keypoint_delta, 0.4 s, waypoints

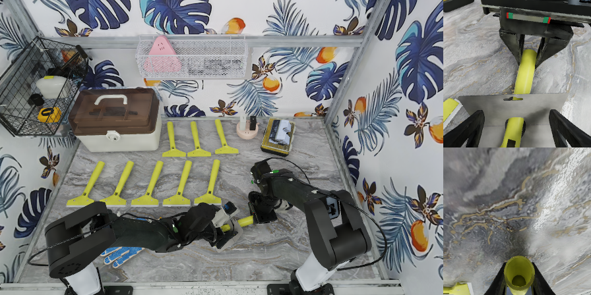R 119 860 369, -21 98 -5, 27 0 -96, 27. L 25 836 340, 69 61 39, 49 0 -87, 77. Camera 883, 0 78 63, 100 0 0

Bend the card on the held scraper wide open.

R504498500506499474491499526 L499506499455553474447552480
